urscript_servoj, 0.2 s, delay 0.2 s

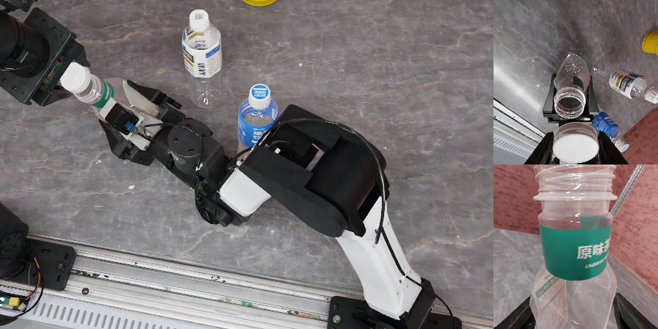R joints 64 122 50 71 6 -24, 244 171 126, 52 86 -1, 78 -47 42, 68. L joints -26 65 81 -81 1 -89, 200 197 259, 35 -19 -91, 80 -45 40, 40. Camera -171 -105 847, 44 8 -90, 18 -98 1
servoj([1.1203, 2.1325, 0.8715, 1.2461, 0.1074, -0.4126]) # right
rq_move(64) # right
servoj([-0.4588, 1.1285, 1.4062, -1.4222, 0.0144, -1.5500]) # left
rq_move(143) # left

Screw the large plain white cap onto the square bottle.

servoj([1.1218, 2.1276, 0.8653, 1.2587, 0.1092, -0.4094]) # right
rq_move(132) # right
servoj([-0.3755, 1.1211, 1.2851, -1.3481, 0.0764, -1.4748]) # left
rq_move(159) # left
